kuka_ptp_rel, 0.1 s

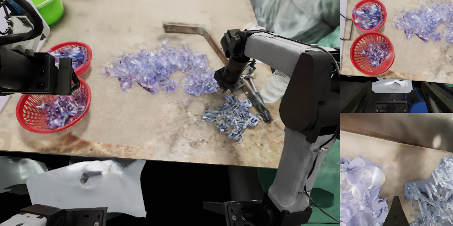R joints 6 129 101 -61 4 67, 435 -245 22, 4 -7 -100, -88 -48 0, 0. L joints -12 77 90 -78 -5 -10, 285 237 272, 45 0 -89, -1 -100 0, 92. Camera 58 4 558, 46 -4 -89, -4 -100 3

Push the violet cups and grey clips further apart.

R: PTP_REL {A1 0.02, A2 0.02, A3 -0.03, A4 0.07, A5 0.01, A6 0.04}
L: PTP_REL {A1 0.13, A2 0.06, A3 0.01, A4 0.07, A5 0.07, A6 0.12}
L: GRIP(91.8)
